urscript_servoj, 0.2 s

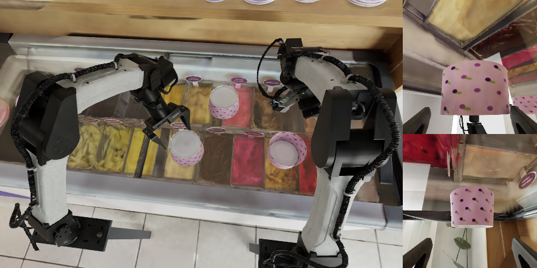R joints 7 129 100 -58 42 -94, 449 -370 95, 12 -66 -74, 99 17 0, 94. L joints -26 129 97 -70 33 -72, 300 58 72, -40 -41 -82, 75 -66 -3, 94. Camera 28 -88 730, 40 9 -91, 11 -99 -5
servoj([0.1189, 2.2589, 1.7401, -1.0065, 0.7356, -1.6384]) # right
rq_move(0) # right
servoj([-0.4612, 2.2489, 1.6869, -1.2145, 0.5792, -1.2515]) # left
rq_move(0) # left

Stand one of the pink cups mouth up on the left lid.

servoj([0.1189, 2.2589, 1.7401, -1.0065, 0.7356, -1.6362]) # right
servoj([-0.4751, 2.2398, 1.6636, -1.1483, 0.5917, -1.2995]) # left
